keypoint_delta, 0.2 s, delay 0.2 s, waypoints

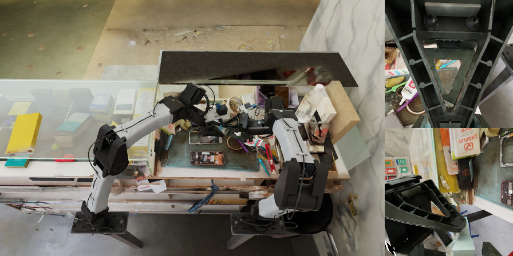R 141 698 469, -88 42 20, 42 91 -6, 56. L 122 706 471, 84 51 -18, -20 -1 -98, 46. Camera 938, 1 83 56, 100 -1 0

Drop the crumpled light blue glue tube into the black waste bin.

R488509503505513500497494493 L500499500506502528494502472
